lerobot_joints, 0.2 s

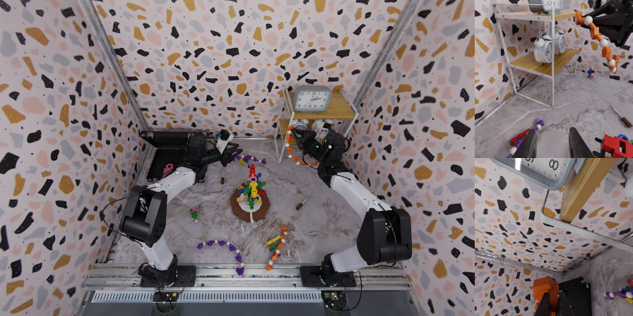R joints 5 87 63 21 -24 68, 472 -190 325, 87 49 -6, 13 -35 -93, 6. L joints -18 99 66 21 44 8, 431 45 263, 46 -88 -13, -88 -47 2, 31. Camera -129 62 879, 64 -2 -77, 0 -100 2
{"right_j1.pos": 5.0, "right_j2.pos": 87.5, "right_j3.pos": 63.2, "right_j4.pos": 21.0, "right_j5.pos": -24.5, "right_j6.pos": 68.3, "right_grip.pos": 6, "left_j1.pos": -18.1, "left_j2.pos": 99.4, "left_j3.pos": 66.5, "left_j4.pos": 21.4, "left_j5.pos": 43.5, "left_j6.pos": 7.5, "left_grip.pos": 33}

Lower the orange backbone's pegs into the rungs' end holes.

{"right_j1.pos": 11.6, "right_j2.pos": 93.9, "right_j3.pos": 68.7, "right_j4.pos": 38.9, "right_j5.pos": -30.6, "right_j6.pos": 66.2, "right_grip.pos": 0, "left_j1.pos": -18.9, "left_j2.pos": 100.0, "left_j3.pos": 66.9, "left_j4.pos": 23.4, "left_j5.pos": 42.8, "left_j6.pos": 6.7, "left_grip.pos": 33}
